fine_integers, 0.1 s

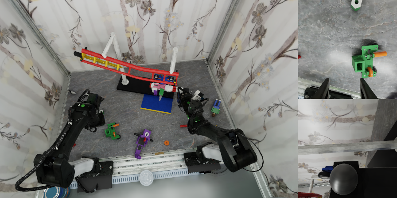R 357 -217 197, 98 20 -6, -6 1 -100, 19. L 216 270 141, 12 10 -99, 21 -97 -7, 46. Camera -129 -4 961, 50 -3 -86, -10 -99 -2
35708,-21734,19702,-13256,11154,-10192,1942,21597,27011,14097,-30313,-3223,-2013,4586

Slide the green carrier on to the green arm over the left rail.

35900,-21554,21196,-12886,10834,-10253,395,21889,27300,14179,-30178,-3099,-2270,4688
